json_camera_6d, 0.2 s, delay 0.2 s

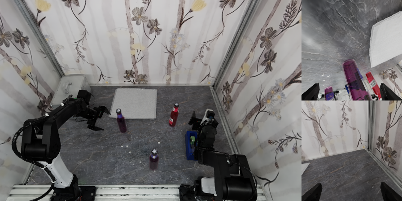R 289 83 865, 20 -70 69, 97 22 -6, 94. L -268 122 916, 52 43 74, 32 -90 30, 94. Camera 883, 1 -63 -77
{"right": {"position": [0.289, 0.083, 0.865], "rotation": [0.113, -0.679, -0.725, 0.973, 0.225, -0.059], "gripper": 0.094}, "left": {"position": [-0.268, 0.122, 0.916], "rotation": [-0.792, -0.082, 0.605, 0.320, -0.900, 0.296], "gripper": 0.094}}

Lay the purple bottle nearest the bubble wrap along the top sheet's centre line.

{"right": {"position": [0.289, 0.083, 0.865], "rotation": [0.113, -0.679, -0.725, 0.973, 0.225, -0.059], "gripper": 0.094}, "left": {"position": [-0.258, 0.117, 0.895], "rotation": [-0.694, 0.323, 0.643, 0.130, -0.823, 0.553], "gripper": 0.094}}
